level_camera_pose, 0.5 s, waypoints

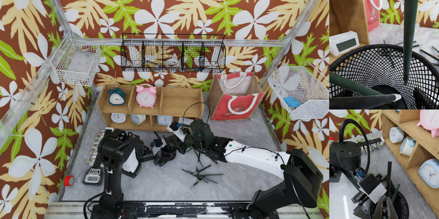R 30 694 397, -79 48 38, 44 1 90, 5. L 30 826 406, 92 19 34, 35 -1 -94, 83. Camera 872, 1 77 64, 100 -1 0
R507674349421548538544501590005 L507706351592519534535499406083

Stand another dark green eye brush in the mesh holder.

R508680351421545542547500588000 L507706351592519534535499406078
